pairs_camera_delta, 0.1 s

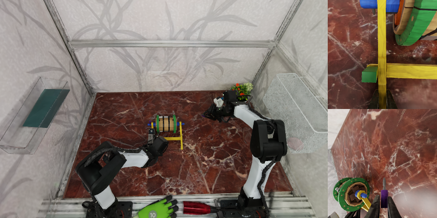R 245 37 996, -59 17 79, 71 58 40, 10. L -60 206 946, -3 -8 100, 100 -6 3, 10. Camera 885, 1 -63 -78

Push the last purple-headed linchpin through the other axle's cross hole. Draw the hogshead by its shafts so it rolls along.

R: position x=-25 y=+0 z=-23 rotation rx=-11.6 ry=+3.6 rz=+8.6 grip=-7 | L: position x=+0 y=+0 z=+0 rotation rx=+0.1 ry=+0.1 rz=+0.0 grip=-6
